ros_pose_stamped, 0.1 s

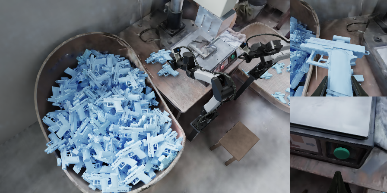R 164 -226 78, 63 17 -76, 26 -97 0, 0. L 439 255 175, 90 0 -43, -5 -99 -11, 39. Camera -111 961 1319, 35 -30 -89, -65 -76 0
right_pose: {position: {x: 0.1636, y: -0.2257, z: 0.0783}, orientation: {x: -0.930, y: -0.124, z: -0.343, w: 0.044}}
right_gripper: {position: 0.0000}
left_pose: {position: {x: 0.4393, y: 0.2549, z: 0.1747}, orientation: {x: -0.845, y: 0.049, z: -0.531, w: 0.033}}
left_gripper: {position: 0.0390}

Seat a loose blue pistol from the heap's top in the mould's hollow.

right_pose: {position: {x: 0.1635, y: -0.2258, z: 0.0782}, orientation: {x: -0.930, y: -0.124, z: -0.343, w: 0.044}}
left_pose: {position: {x: 0.4503, y: 0.2179, z: 0.1819}, orientation: {x: -0.839, y: 0.081, z: -0.539, w: -0.016}}
left_gripper: {position: 0.0000}
